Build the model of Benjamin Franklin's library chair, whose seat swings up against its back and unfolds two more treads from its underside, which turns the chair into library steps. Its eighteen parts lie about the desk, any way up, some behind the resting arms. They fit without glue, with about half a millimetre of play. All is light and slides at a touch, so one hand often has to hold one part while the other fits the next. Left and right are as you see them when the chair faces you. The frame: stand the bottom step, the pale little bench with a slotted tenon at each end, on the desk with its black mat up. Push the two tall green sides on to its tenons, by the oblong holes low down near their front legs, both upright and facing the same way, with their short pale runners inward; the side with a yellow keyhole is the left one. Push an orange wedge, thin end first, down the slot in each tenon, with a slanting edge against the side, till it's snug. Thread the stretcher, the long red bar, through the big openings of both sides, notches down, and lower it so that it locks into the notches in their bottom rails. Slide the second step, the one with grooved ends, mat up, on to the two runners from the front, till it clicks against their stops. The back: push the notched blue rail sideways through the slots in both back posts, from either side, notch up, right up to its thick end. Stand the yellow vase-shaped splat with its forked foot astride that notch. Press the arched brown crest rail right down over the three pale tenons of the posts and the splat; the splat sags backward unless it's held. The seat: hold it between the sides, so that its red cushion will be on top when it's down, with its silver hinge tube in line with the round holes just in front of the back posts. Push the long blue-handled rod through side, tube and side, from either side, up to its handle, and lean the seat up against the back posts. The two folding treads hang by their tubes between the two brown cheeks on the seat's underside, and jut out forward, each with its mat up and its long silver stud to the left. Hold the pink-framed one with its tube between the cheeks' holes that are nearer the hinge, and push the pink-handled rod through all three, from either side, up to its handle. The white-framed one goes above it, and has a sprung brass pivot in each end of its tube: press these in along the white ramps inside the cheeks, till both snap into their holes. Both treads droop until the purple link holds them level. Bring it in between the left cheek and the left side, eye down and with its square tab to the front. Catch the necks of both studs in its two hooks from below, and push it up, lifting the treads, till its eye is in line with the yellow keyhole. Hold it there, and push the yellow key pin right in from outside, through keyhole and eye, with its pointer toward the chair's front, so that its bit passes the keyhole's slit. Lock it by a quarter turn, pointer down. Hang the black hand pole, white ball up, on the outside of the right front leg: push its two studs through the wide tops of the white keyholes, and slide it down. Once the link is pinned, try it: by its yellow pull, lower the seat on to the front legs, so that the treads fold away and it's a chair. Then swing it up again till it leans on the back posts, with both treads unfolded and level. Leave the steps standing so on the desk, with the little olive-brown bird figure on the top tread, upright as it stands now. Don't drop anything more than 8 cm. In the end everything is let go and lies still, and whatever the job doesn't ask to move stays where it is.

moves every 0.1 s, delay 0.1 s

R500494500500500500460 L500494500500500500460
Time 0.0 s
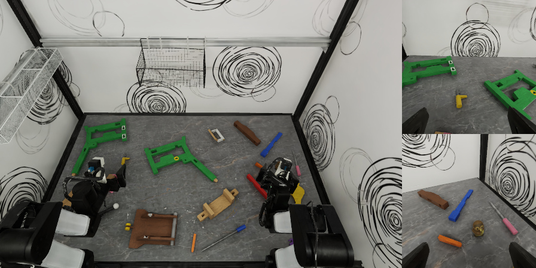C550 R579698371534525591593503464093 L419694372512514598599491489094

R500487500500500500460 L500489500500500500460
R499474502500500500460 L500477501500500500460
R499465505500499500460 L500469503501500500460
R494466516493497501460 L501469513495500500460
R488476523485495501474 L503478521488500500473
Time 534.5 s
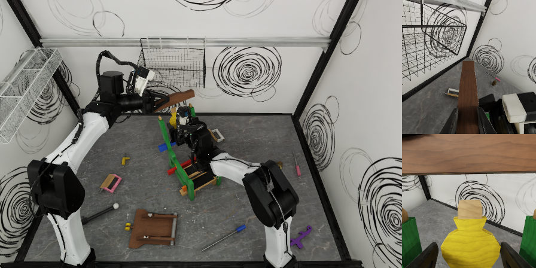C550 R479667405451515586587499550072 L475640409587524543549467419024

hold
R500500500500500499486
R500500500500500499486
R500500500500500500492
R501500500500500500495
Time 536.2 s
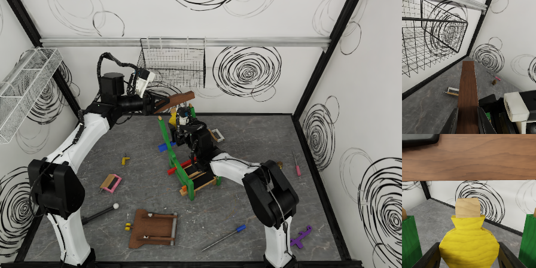C550 R479668405451515586587499550063 L475643409587525542549466419024

R502496496504501503500 L501499498
R503497497504501503500 L501499498
R505497497504501503500 L501499498
R505497497504501504500 L501499498
R504498497503501503500 L501499498
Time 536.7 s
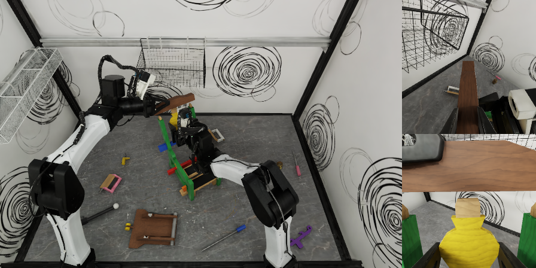C550 R480667405451511586587499550063 L475645409587525542549466419024

R504499496503501503500 L501500498
R504499497502501502500 L501500498
R504499497502501502500 L502500498
R503499498 L502499498
R503499498 L502497498
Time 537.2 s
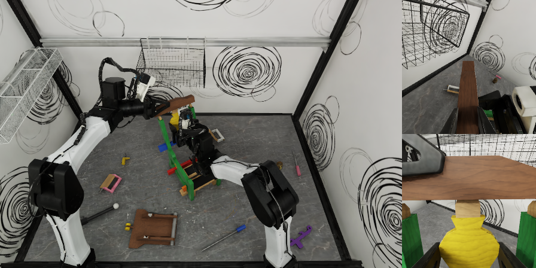C550 R480667404451509587587500549063 L475646408587525542549466419024

R503499498 L502495499
R503499498 L502495499
R503499498 L501495499
R503500498 L501495499
R503500498 L502495499
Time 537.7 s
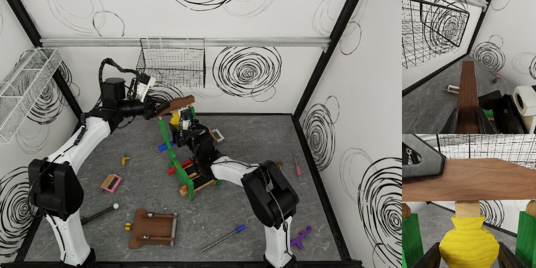C550 R480667404451508587587500549063 L475647408587525542549466419024

R502500499 L502495499
L501495499
L501495499
L502495499
L501495499
L502495499
L502495499
L502495499
L502495499
L501495499
L502495499
L501496499
L501496499
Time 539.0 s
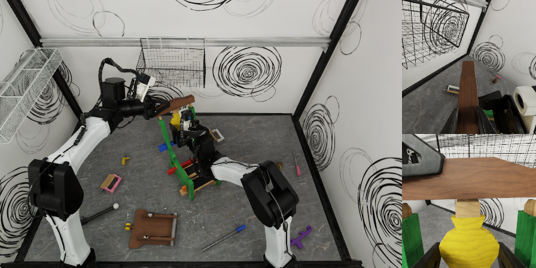C550 R480667404451507587587500549063 L475646408587525542549467419024

L501497500
L501497500
L501497500
L501497500
L501497500
L502497499501501500490
L502497499
L503497499
L503497499
L503497499
L503497499
L503497499
L502497499
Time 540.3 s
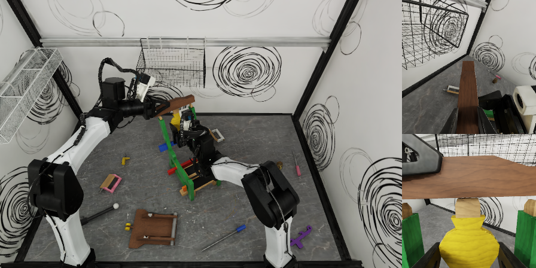C550 R481667404452508587588500548063 L475646408587525542549467419024

L502497500
L502497500
L501497500
L501497500
L501497500
L502497500
L501497500
L501497500
L501497500
L501497500
L501497500
L501497500
L500497500
L500497500
L500498501
L500498501
hold
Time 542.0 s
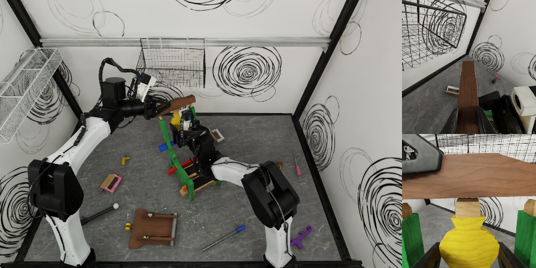C550 R481667404452508587588500548063 L475646408587525542548467419024

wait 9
L500501500
L500502500
L501503500
L501503500
L501505499
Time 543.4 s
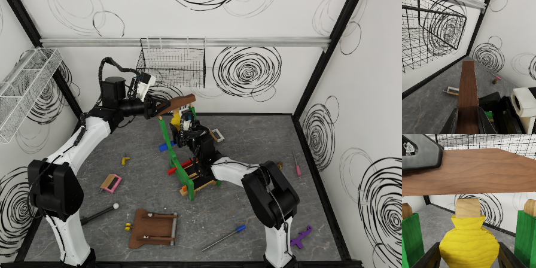C550 R481667404452508587588500548063 L475645408587524542548468419024

L501506499
L500507499
L500508498
L500510498
L501511498
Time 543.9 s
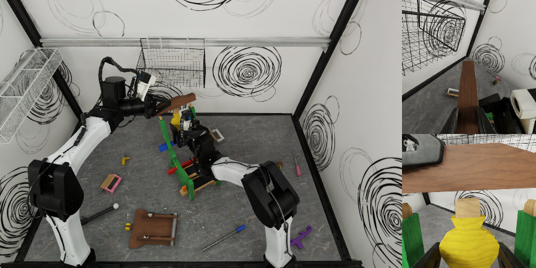C550 R481667404452508587588500548063 L476644408587523543548469418024

L501512497
L501512497497500501490
L500512497497500501490
L500512497497500501490
L500513497497500501490
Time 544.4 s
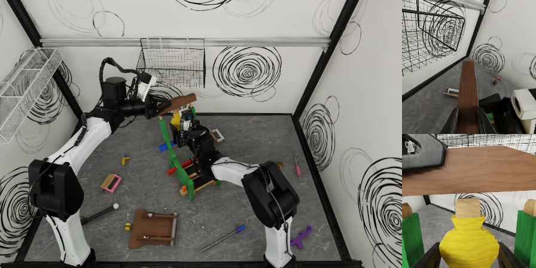C550 R481667404452508587588500548063 L476645408587523543548469418024

L500513496497500501490
L500513496497500501490
L500512496
L500511497
L500510497
L500509497
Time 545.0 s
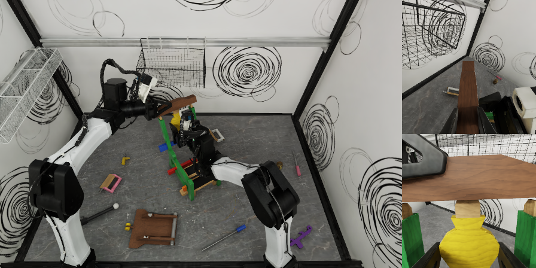C550 R481667404452508587588500548063 L476646408587524543548469418024

L499510497
L499510497
L499510497
L499510497
L499510497
L499510497
L500508498
L500504499
L500503500
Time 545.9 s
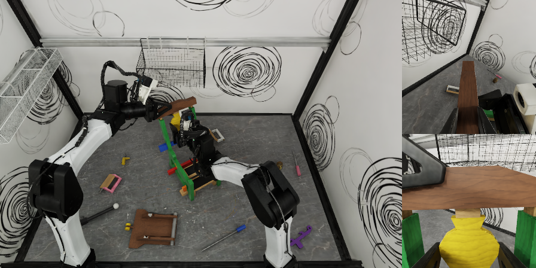C550 R481667404452508587588500548063 L476648407587525542549468419024

L500503500
L500502500
L500502499
L500502499
L500502500
L500503500
L500503499
L500502500
L500502500
L500502499
L500502499
L500503500
L500503500
L500503499
L500504499
L500505499
L500505499
L500504499
L501504499
L501505499
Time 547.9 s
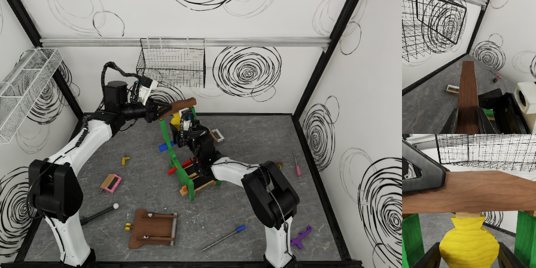C550 R481667404452508587588500548063 L476649407587525542549468419024

L501506499
L501506499
L501507499
L501508498
L501508498
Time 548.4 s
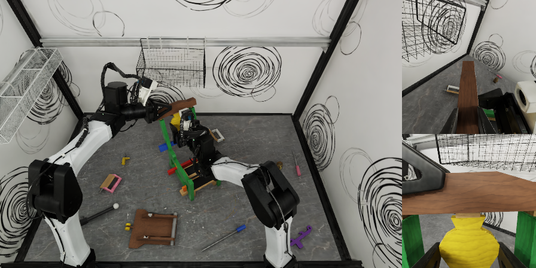C550 R481667404452508587588500548063 L476649407587524543549469418024

L501509498
L501510498497500500490
L501510498497500500490
L501510498496501500490
L501510498496501500490
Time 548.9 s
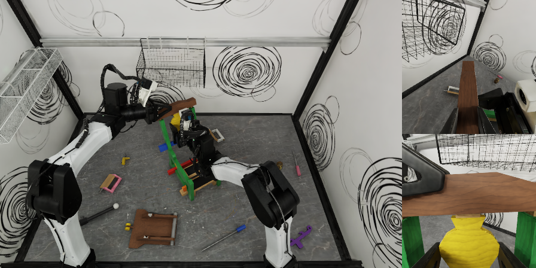C550 R481667404452508587587500548063 L476649407587523543549470418024

L502510498496501500490
L502510498495501500490
L501510498495501500490
L501510498495501500490
L501510498495501500490
L502510498495501500490
L502510498495501500490
L502510498496501501490
L501510498496501501490
L501510498496501501490
L502510498495501500490
L502509498495501500490
L501509498496501501490
L502510498496501501490
L501509498496501500490
L501510498495501500490
L502510498495501500490
L502509498496501501490
L502510498496501501490
L501509498496501501490
L501510498495501500490
L501510498495501500490
L502512498495501501490
L502513498494501501490
L502516497493501501490
L502518497493501501490
L502520497492501502490
L502522496491501502490
L502523496491502502490
L502525496490502502490
L502527495489502502490
L503529495489502503490
L502529495489502503490
L502529495489502503490
L502529495489502503490
L502529495489502503490
L503529495488502503490
L502529495489502502490
L502526496490502502490
L502523497491502501490
L502524497491502501490
